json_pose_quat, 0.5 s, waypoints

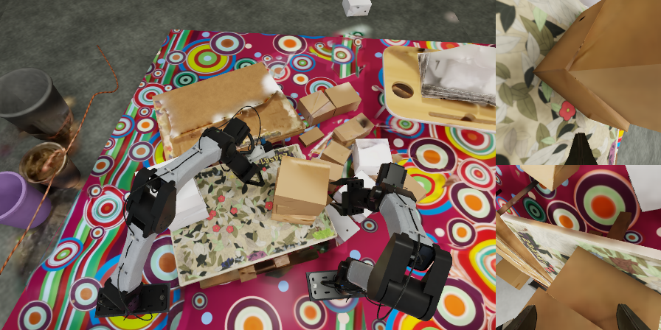R 260 -317 84, 45 49 -75, -87 3 -50, 64. L 311 -91 89, -36 -64 -68, -69 -30 65, 0. Camera -45 -33 933, 45 -2 -89, -7 -100 -1
{"right": {"position": [0.260, -0.317, 0.084], "rotation": [0.356, -0.695, 0.625, -0.003], "gripper": 0.064}, "left": {"position": [0.311, -0.091, 0.089], "rotation": [0.398, 0.808, -0.435, -0.010], "gripper": 0.000}}

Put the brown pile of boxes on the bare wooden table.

{"right": {"position": [0.240, -0.276, 0.061], "rotation": [0.389, -0.645, 0.655, 0.067]}, "left": {"position": [0.294, -0.118, 0.063], "rotation": [0.434, 0.818, -0.370, -0.077]}}
